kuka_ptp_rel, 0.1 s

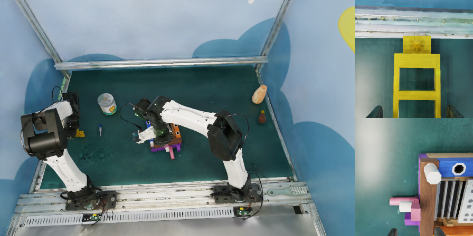R joints 55 114 97 -73 0 -45, 217 6 116, 0 1 -100, 99 17 0, 34. L joints 14 107 64 -40 -29 -76, 315 469 42, -1 50 -86, 100 4 1, 61. Camera -196 -40 946, 54 -3 -84, -5 -100 0

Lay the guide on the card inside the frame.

R: GRIP(35.0)
L: GRIP(60.8)
